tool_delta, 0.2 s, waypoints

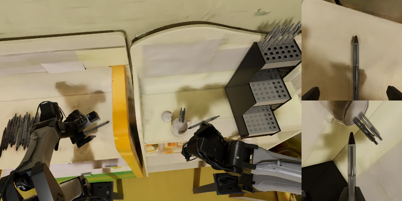R 195 725 251, -2 58 82, -68 -60 42, 9. L -271 824 276, 38 85 37, 48 16 -86, 92. Camera 876, -1 90 44, 100 1 0

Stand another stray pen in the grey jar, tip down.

R516519493496497470491 L500500500500500500501
